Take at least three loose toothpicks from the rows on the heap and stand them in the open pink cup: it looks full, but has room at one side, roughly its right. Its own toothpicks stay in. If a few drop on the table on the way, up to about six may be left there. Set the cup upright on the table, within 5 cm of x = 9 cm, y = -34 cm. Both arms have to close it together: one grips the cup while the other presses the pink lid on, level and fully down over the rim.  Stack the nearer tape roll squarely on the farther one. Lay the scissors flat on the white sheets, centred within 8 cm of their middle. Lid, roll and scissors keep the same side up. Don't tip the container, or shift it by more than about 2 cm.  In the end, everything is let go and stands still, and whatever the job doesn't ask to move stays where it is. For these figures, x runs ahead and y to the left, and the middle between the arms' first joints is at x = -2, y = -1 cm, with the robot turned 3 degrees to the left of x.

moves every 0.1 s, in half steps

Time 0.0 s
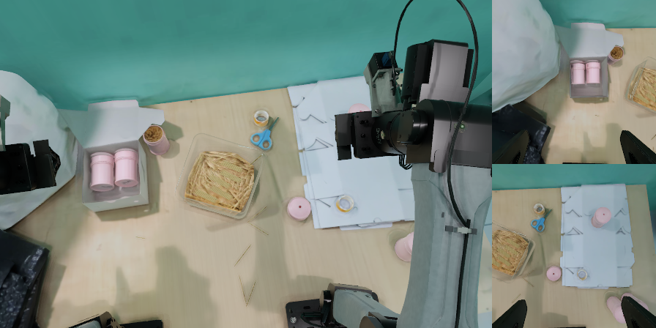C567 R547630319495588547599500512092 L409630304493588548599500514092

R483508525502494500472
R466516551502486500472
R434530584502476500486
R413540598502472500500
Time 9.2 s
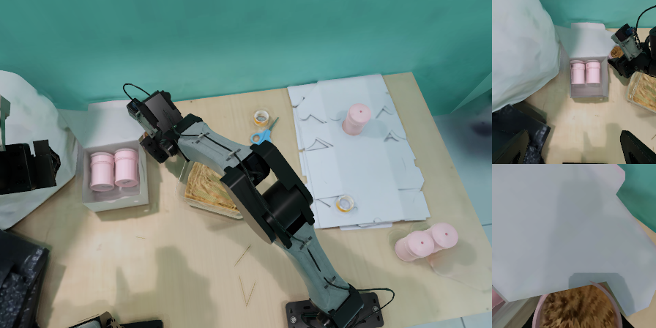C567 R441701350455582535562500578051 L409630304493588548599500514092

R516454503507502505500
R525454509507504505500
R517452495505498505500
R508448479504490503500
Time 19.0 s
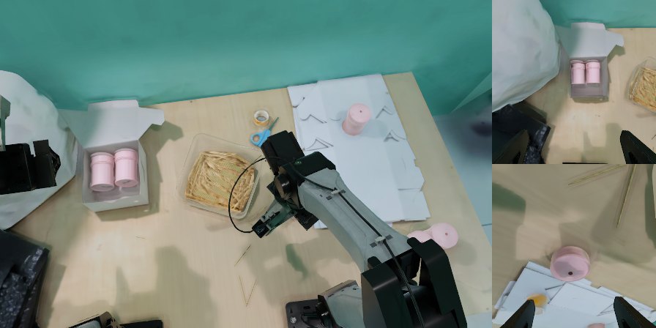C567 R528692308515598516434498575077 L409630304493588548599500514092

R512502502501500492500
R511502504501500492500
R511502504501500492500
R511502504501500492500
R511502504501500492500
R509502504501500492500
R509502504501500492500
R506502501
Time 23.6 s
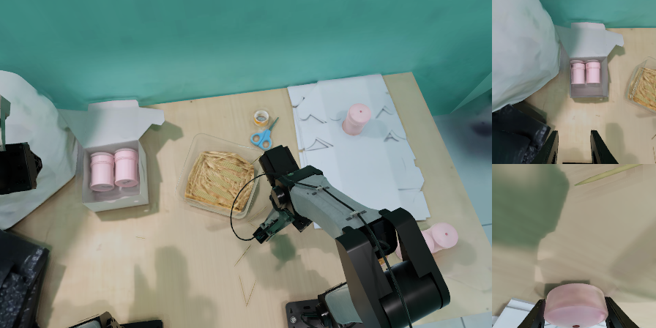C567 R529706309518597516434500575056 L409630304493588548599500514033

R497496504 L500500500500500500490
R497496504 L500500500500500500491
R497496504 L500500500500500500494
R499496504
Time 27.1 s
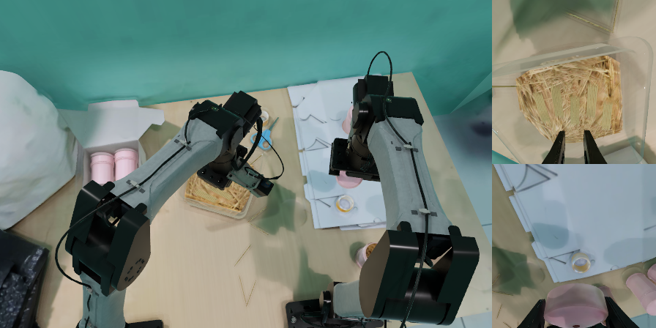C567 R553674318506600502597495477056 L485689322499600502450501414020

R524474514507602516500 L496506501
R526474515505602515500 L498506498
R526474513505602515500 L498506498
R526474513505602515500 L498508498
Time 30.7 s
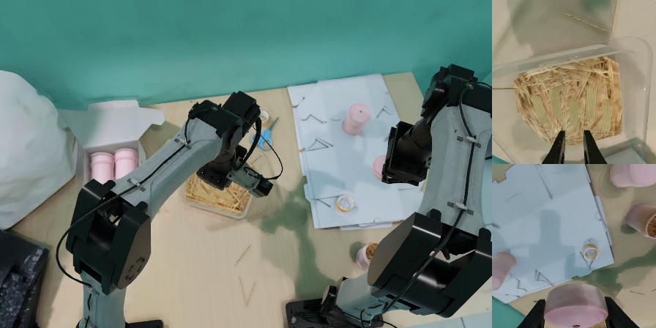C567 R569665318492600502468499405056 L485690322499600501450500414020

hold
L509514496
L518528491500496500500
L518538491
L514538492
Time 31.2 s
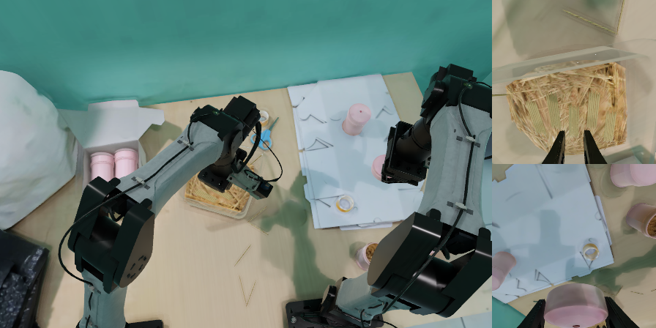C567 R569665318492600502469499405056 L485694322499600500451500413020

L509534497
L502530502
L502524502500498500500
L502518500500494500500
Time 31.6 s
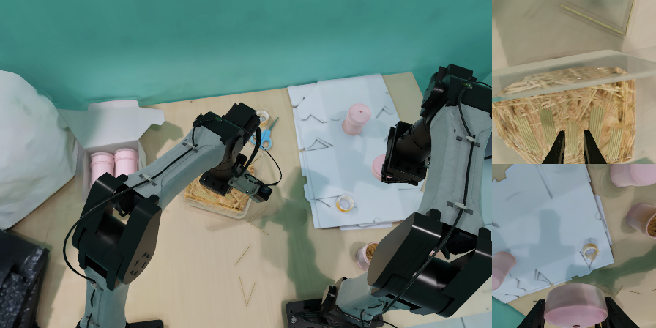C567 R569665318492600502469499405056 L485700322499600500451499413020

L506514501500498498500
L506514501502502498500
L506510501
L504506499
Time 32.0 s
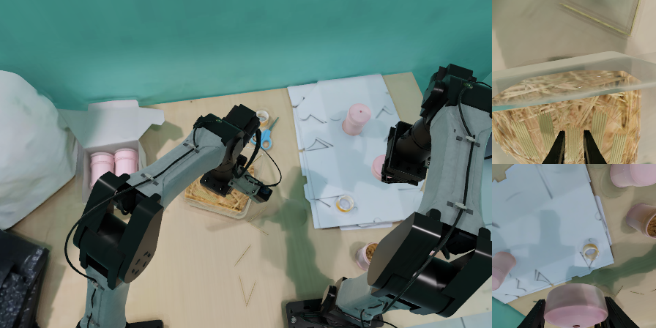C567 R569665318492600502469499405056 L485701322499600500451499413020

L504506499
L504506499
L504506499
L504506499
L504506499
L504506499
L504506499
L504506499
L504506499
L504506499
L504506499
L504506499500502500495
L504506499500502500495
L504506499500502500495
L503506496500502500495
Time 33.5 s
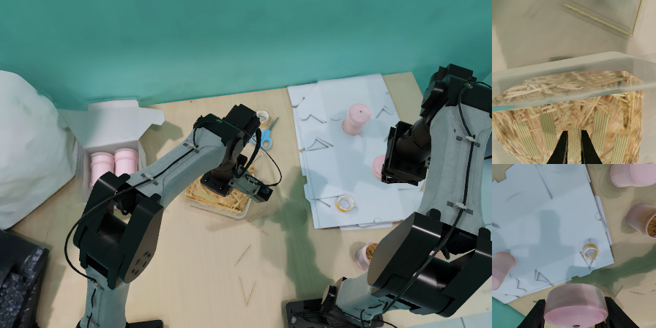C567 R569665318492600502469499405056 L485701322499600501451500413014

L503506496500502500495
L503506496500502500495
L503506496500502500495
L503506496500502500495
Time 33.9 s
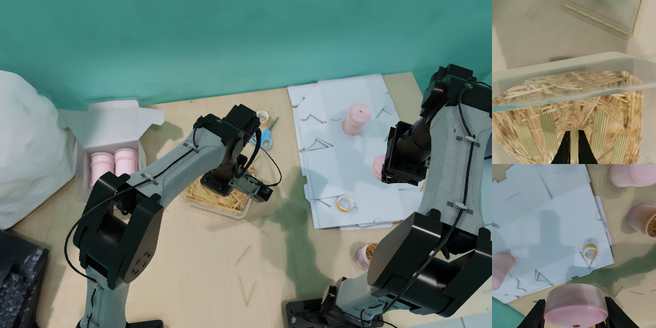C567 R569665318492600502469499405056 L485701322499600501451500413009

L503506496500502500495
L503506496500502500495
L503506496500502500508
L507486505504500499500
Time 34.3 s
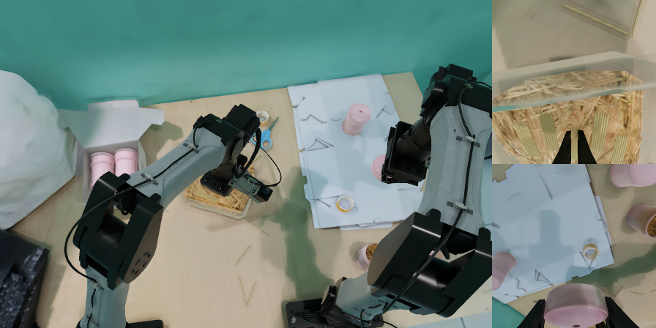C567 R569665318492600502469499405056 L485701322499600501451500413008

L512464512509500496500
L512440512509500494500
L514416515511500494500
L515392517514500492500
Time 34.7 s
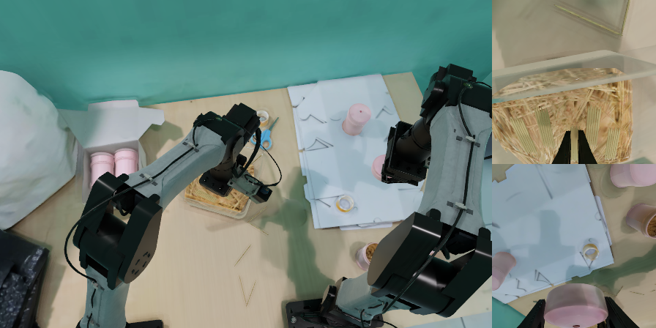C567 R569665318492600502469499405056 L485698321498600498451497413009

L518374522518500489500
L536370513522496482500
L556370506523492476500
L566402496522486469500
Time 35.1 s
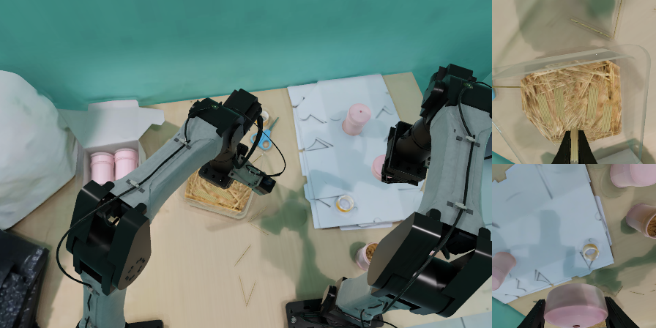C567 R569665318492600502469499405056 L488687322502600502453503412009

L574432487518486467500
L573444481515484464500
L568446474509484463500
L570436474509484461500
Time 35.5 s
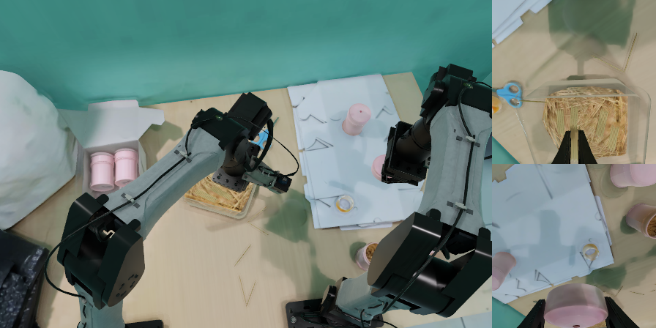C567 R569665318492600502469499405056 L498684321517598509460515410009

L570428472508484459500
L570422470506486458500
L569422466504486458500
L570424464504488458500
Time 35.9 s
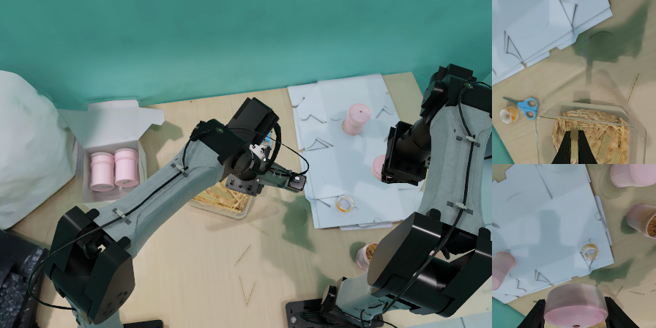C567 R569665318492600502469499405056 L508678318534593514469525408009

L568424462502488458500
L568424462500490457500
L566424459498492457500
L569424458496494457500
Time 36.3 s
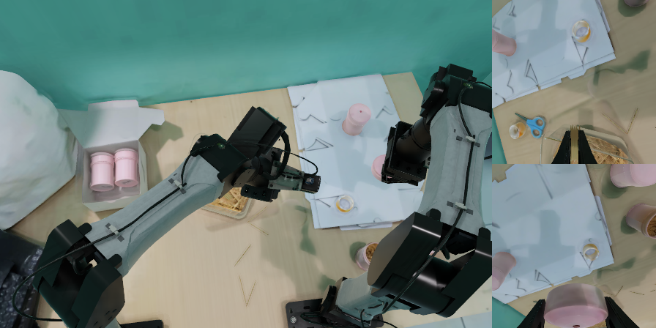C567 R569665318492600502469499405056 L516674315549586516478530407009

L569426456493496458500
L571426456491498458500
L571428456491498458500
L571448456487500461500
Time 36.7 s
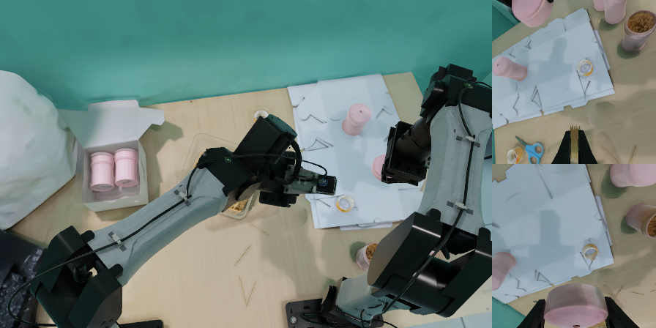C567 R569665318492600502469499405056 L529669311566574515486532406009

L569468454482500466500
L567468455481502468500
L567470455481504470500
L567474455481506470500
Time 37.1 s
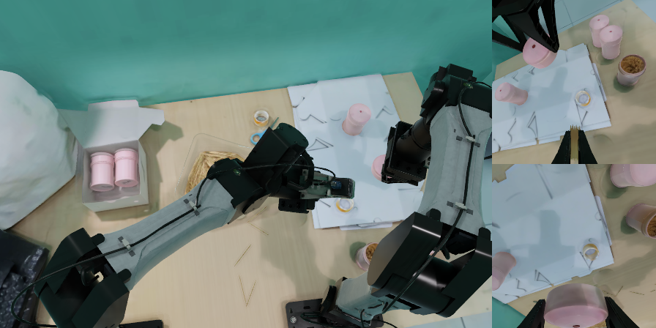C567 R569665318492600502469499405056 L538665307577563512490530405009

L565484455480508474500
L563490453478508476500
L561490454480508476500
L560492452480510478500
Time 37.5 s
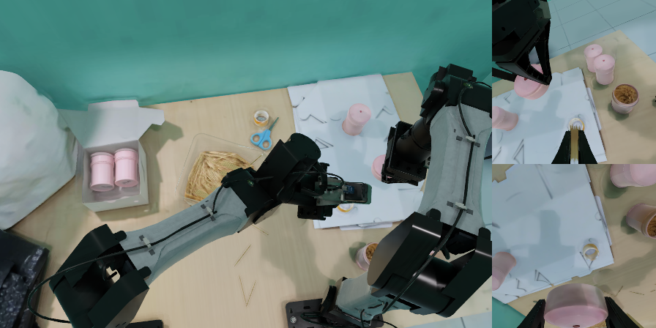C567 R569665318492600502469499405056 L549664303586551505490526404009

L557492453479510480500
L556496451479512480500
L556496451479512480500
L552498446479514482500
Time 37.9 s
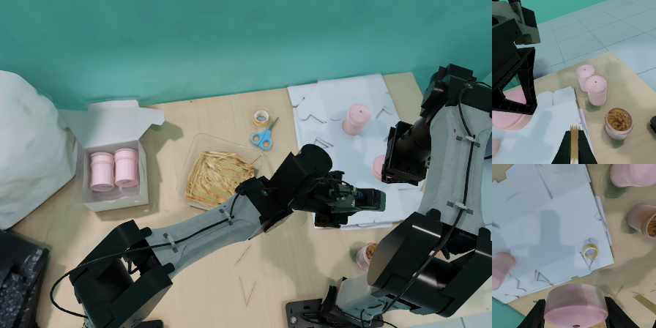C567 R569665318492600502469499405056 L559664297592539497488521403009

L549498444479514482500
L545496441479516484500
L541498440479516484500
L539498440480516484500
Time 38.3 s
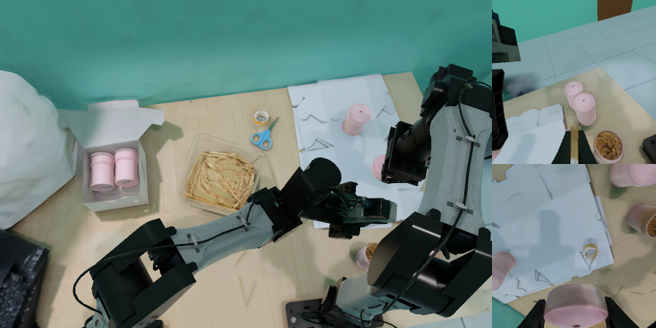C567 R569665318492600502469499405056 L565664292595529489484516403009

L538500438480518486500
L534502437480518488500
L532502435480520488500
L528512436479520490500
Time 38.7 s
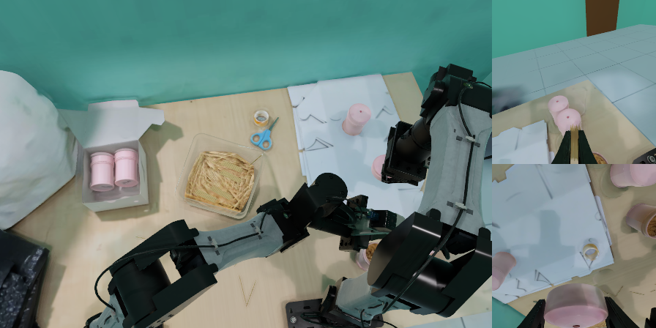C567 R569665318492600502469499405056 L571665283596518478476512404009

L524526435479520494500
L517538452479514502500
L512542466482508507500
L506520491489502504500
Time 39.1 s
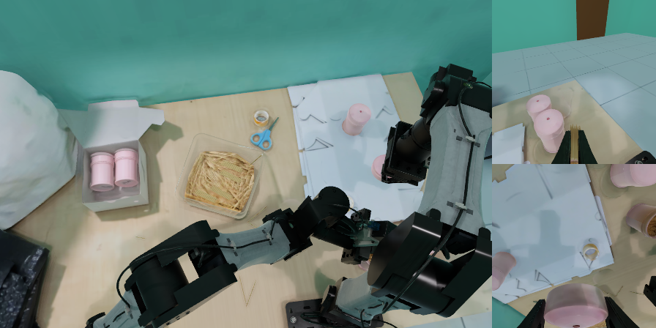C567 R569665318492600502469499405056 L573673278594516471470503405009

L501502504494498501500
L501490504500500498500
L504488501505500497500
L504488499
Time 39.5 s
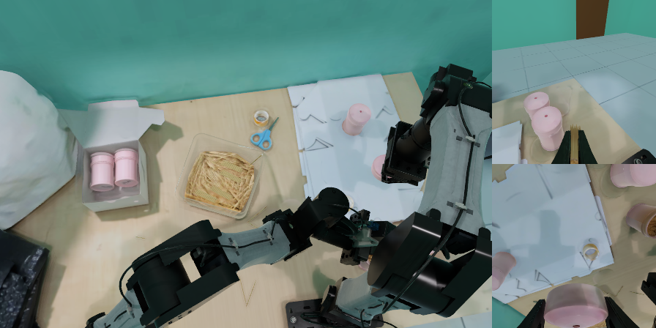C567 R569665318492600502469499405056 L573674277594517470470502405009

L504488501
L504488501
L504488501
L504488501
L504488501
L504488501
L504488501
L504488501
L504488501
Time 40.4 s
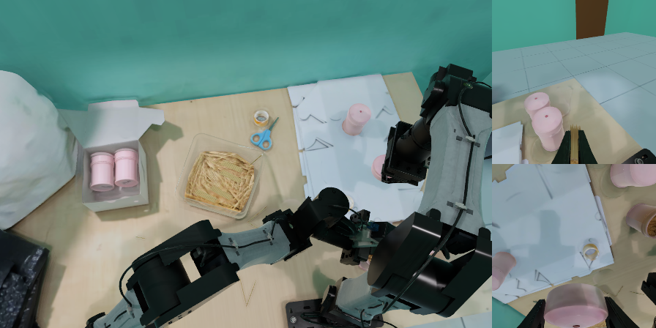C567 R569665318492600502469499405056 L573674277594517470469503405009

L504488501
L504488501
L504488501
L504500503500500500500
L503512505498500502500
L504522503
L504534501497500506500
L504540501495500507500
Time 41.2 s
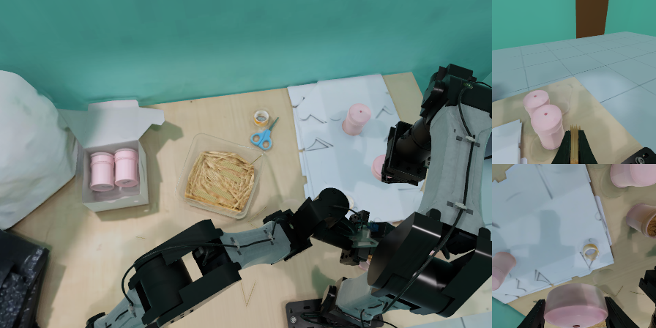C567 R569665318492600502469499405056 L573676278594518470469502405009

L502540502495500507500
L502536502497500506500
L502536500497500506500
L502536500497500506500
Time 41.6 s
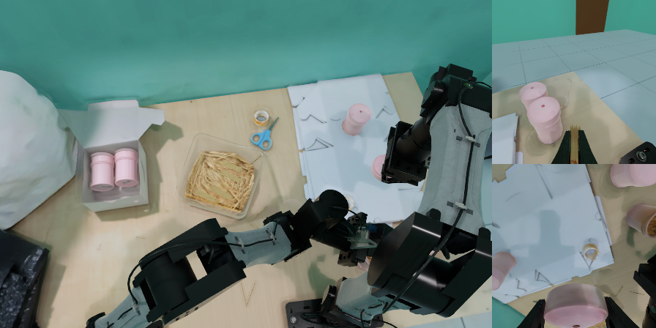C567 R569665318492600502469499405056 L573680277593520470469500405009

L502538500495500505500
L502538500495500505500
L500538500495500505500
L502526500
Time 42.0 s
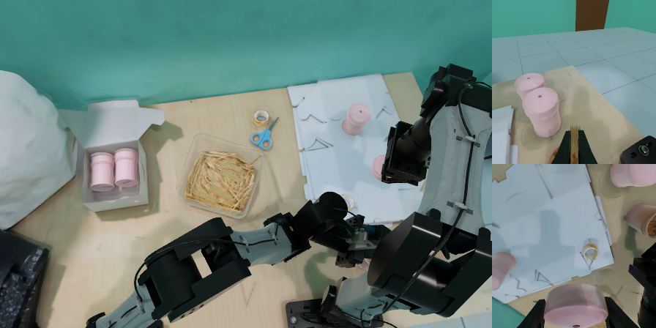C567 R569665318492600502469499405056 L573685277593522470469498405009

L502516500
L502510500
L502510502
L502510500
L502510500
L502510500
L502510500
L502510500
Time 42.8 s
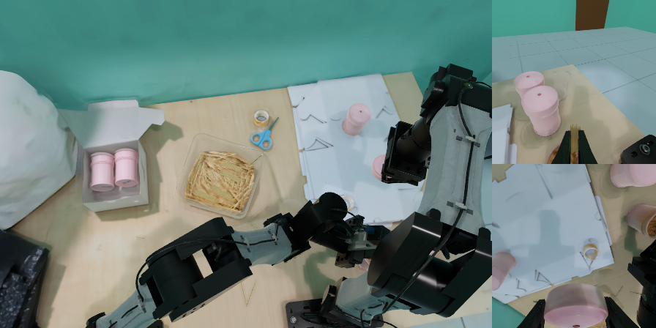C567 R569665318492600502469499405056 L573686277593522470469497405009

L502508500
hold
hold
hold
hold
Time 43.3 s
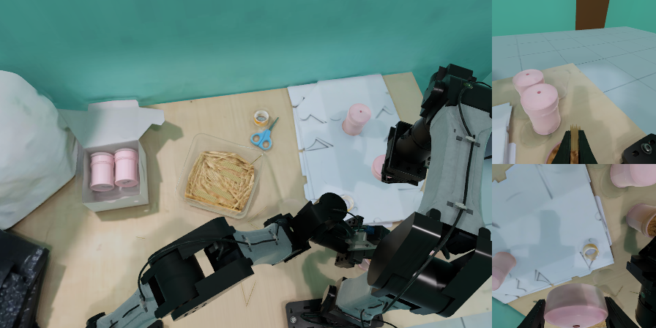C567 R569665318492600502469499405056 L573686277593522470469497405009

hold
hold
hold
hold
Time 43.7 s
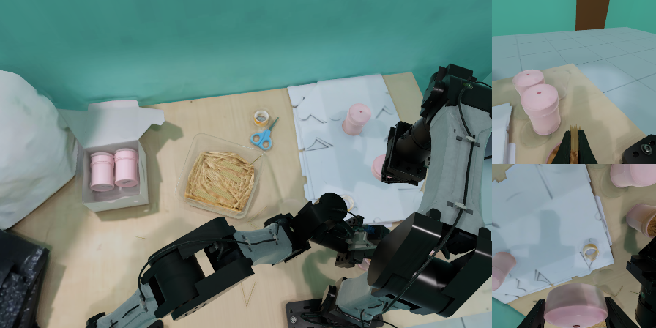C567 R569665318492600502469499405056 L573686277593522470470496405009

R519482495521502506500 L500500500500500500540
R538462493542502514500 L500500500502500500540
R558452474562502517500 L500500500502500500540
R566446463574498516500 L498500500500500500530
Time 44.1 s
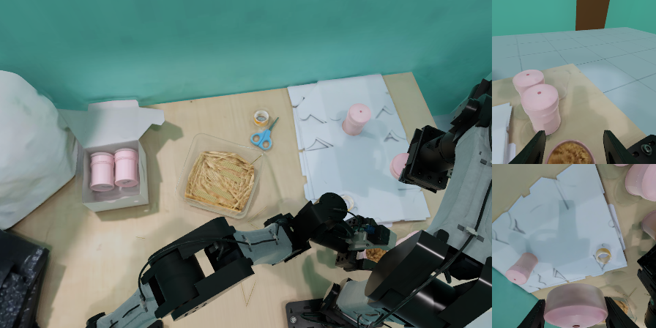C567 R579661316491597524461518410056 L573686277593522470470496405066

R547480431558490515500 L498500500500500500519
R527512407540482513500 L498500500500500500505
R485548390509478520500 L496512499
R458564383486474524500 L494526501502500498500
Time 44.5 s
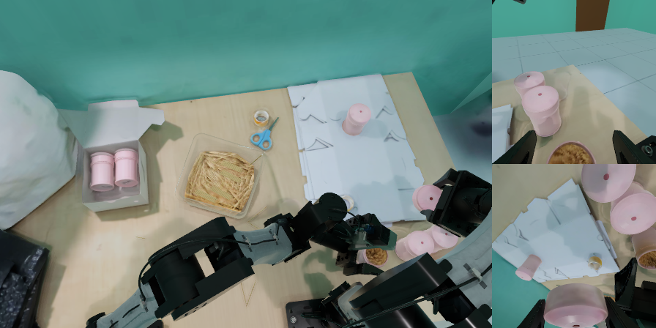C567 R587664301484592537457527414056 L573686278593521470470497405077

R436570383476470532500 L489538502
R434570380473472538500 L484550501
R439568401478474533500 L479552502500500502500
R445566425485476526500 L477554504
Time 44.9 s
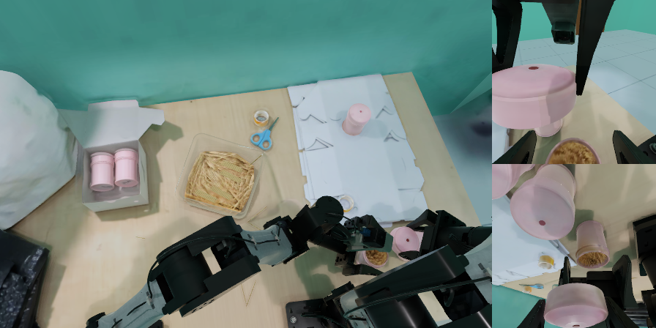C567 R575676282459589518464503407056 L573689278594518470469501405077

R460556460494480513500 L473562505497500504500
R475550483499484504500 L473564505
R489532494502492500500 L473562503497500506500
R492516490502498502500 L473560503497500506500
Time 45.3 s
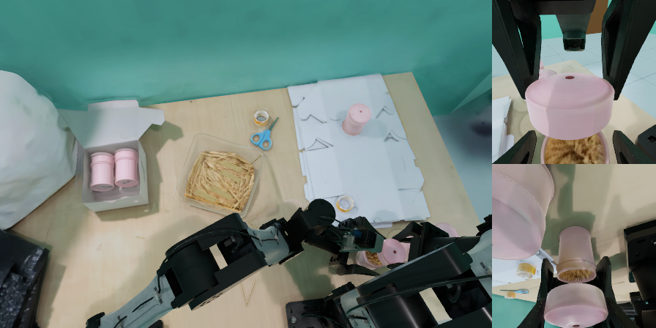C567 R572683278456589514469500405056 L572696279594516470469502405077

R491506494499500504500 L475546502
R488506498 L478536500497498506500
R488504498 L482524499
R488504498 L484522499499500506500
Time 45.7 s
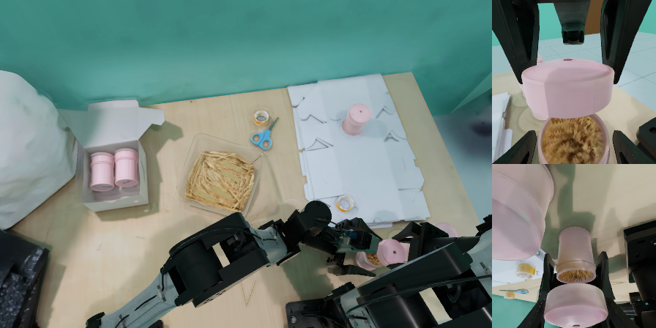C567 R572683278456589514470500405056 L571698279594516470469502405077

R490504498 L484524501497500508500
R490504498 L484522501497498508500
R490504498 L484522501497498508500
R490504498 L484524501497498508500
R490504498 L484522501497498508500
R490504498 L484524501497498508500
R494502499 L484524501497498508500
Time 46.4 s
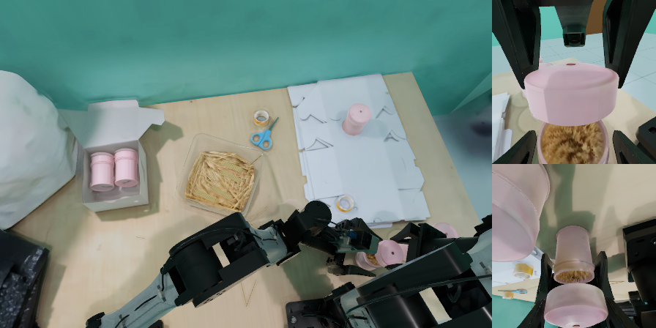C567 R571684278455588514470499405056 L571698279594516469469502405077

L484524501497498508500
L484524501497498508500
L484524501497498508500
L487518502499498506500
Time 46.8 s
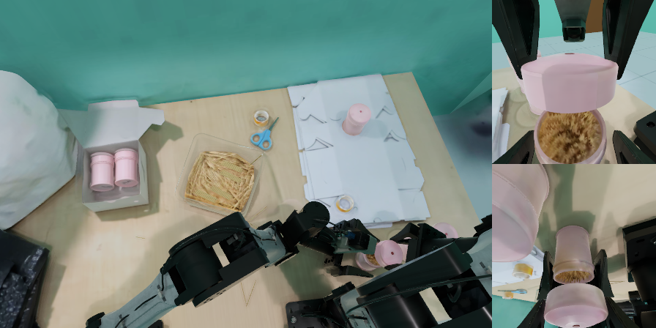C567 R571684278455588514470499405056 L570700278594517470469501405077

L491510503
L496504501
hold
hold
hold
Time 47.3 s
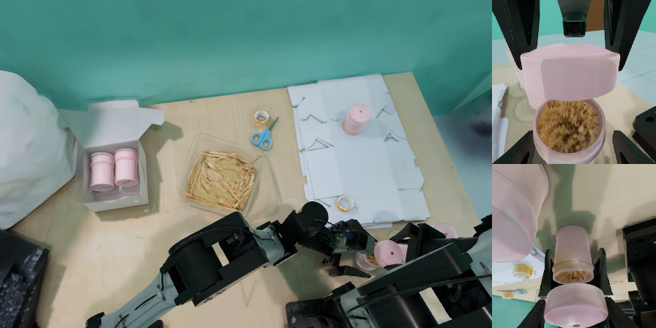C567 R570684278455588514470499405056 L569701278594518470469500405077

hold
hold
L500496502
L502496502
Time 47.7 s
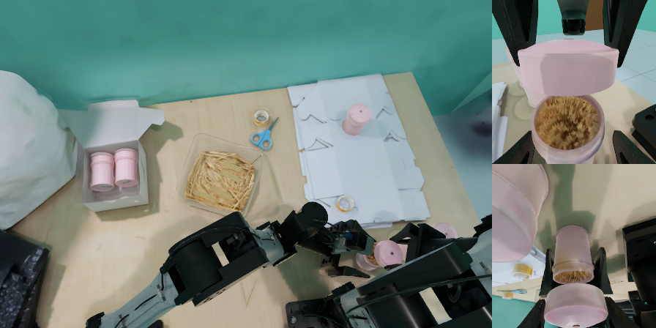C567 R570684278455588514470499405056 L569701278593519470469500405077

L502496502
L502494502
L502494502
R503506496500500500490 L502494502500500500492
R503512494502500498490 L502494502500500500492
R503516492 L502492502500500498484
R501516494 L504490503501500496484
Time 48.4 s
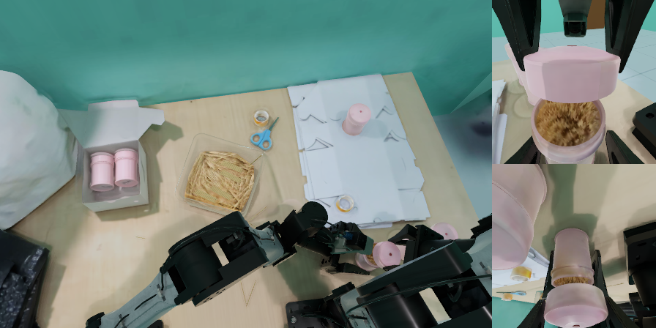C567 R570686277455588514470499405056 L568702278593519470469499405060

R500510498500500500490 L504492503501500496484
R498504500 L504490501501500496484
L504492501500500498484
L502492500500500498484
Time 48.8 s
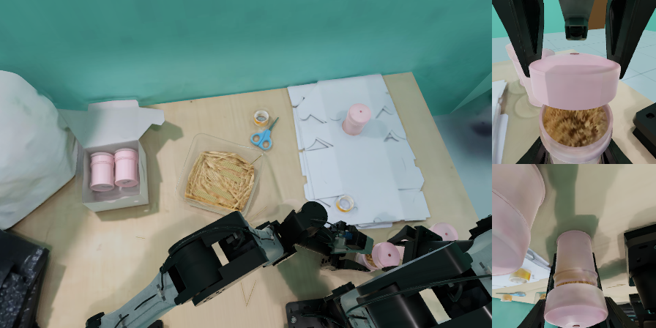C567 R570686277455588514470500405056 L568702279593519470469499405050

L504492501500500498492
L504492501500500498492
L504492501500500498492
L502492500
L504492501
L502492500
L502492500
L504492501
L504492501
L504492501
L502492500
R498506500 L502492500
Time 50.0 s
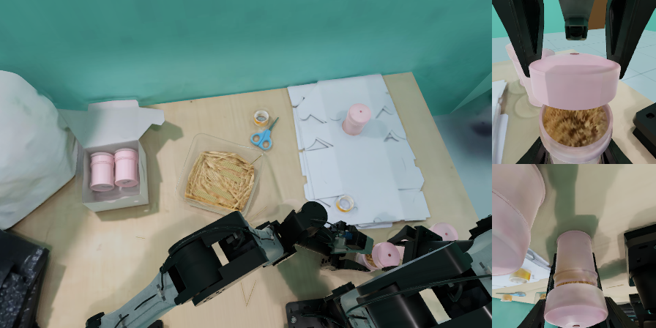C567 R570686277455588514470500405056 L568702279593519470469499405050

R498512500 L504492501
R496516499 L502492500
R494516499 L502492500
R491510503501502504490 L502492500
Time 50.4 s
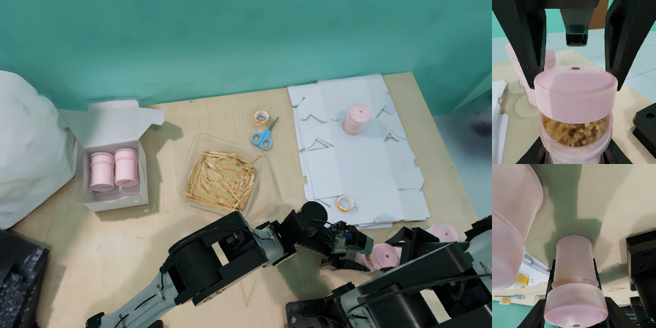C567 R570689277455588514470500405056 L568702279593519470469499405050

R490506508503502505490 L502492500
R492500511504502501490 L502492500
R492492513507502495490 L504492501
R487490514507502495490 L502492500
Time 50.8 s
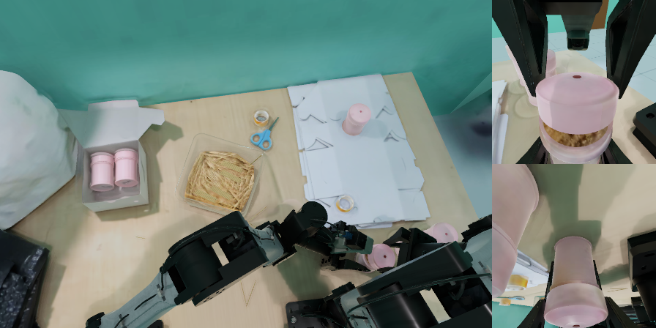C567 R569690277455588514469500405056 L568702279593519470469499405050

R485490514507502495490 L502492500
R488496510501500492490 L502492500
R491498506498500487490 L502492500
R495498505495500481490 L502494500
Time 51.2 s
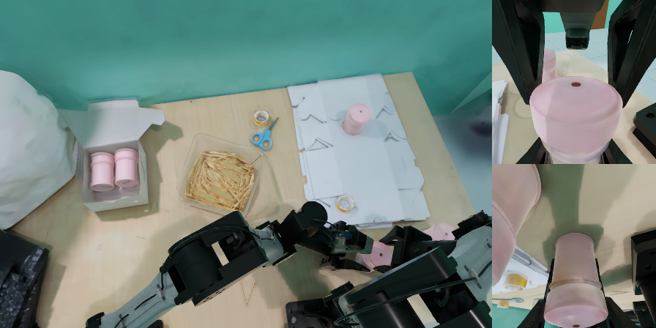C567 R567690278460590514469501405056 L568702279593519470470499405050

R498498502494502479490 L502494500
R498498502494502479490 L502494498
R498498502494504479490 L502494498
R498500500494504479490 L504494499
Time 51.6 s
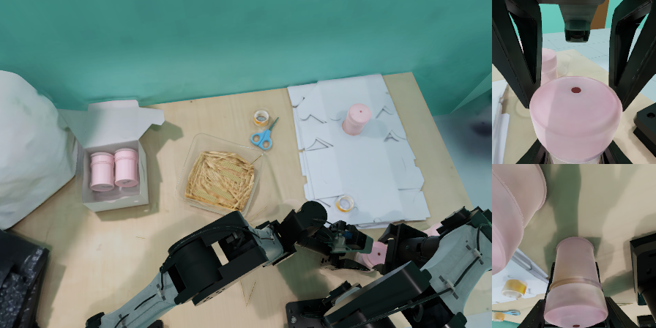C567 R567691278471595511470502405056 L568702279593519470470499405050

R500500500494504479490 L504494499
R502506500495504485490 L502494498
R504512499496502491490 L502494498
R505522495496500497490 L503494496
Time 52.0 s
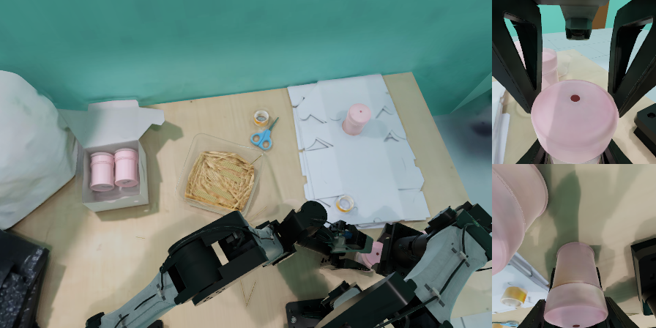C567 R567692279477597510469502405056 L568702279594519470470499405050

R504528491495498503490 L503494496
R501520494493498503490 L503494496
R496516497493498503490 L503494496
R498514498 L503492496
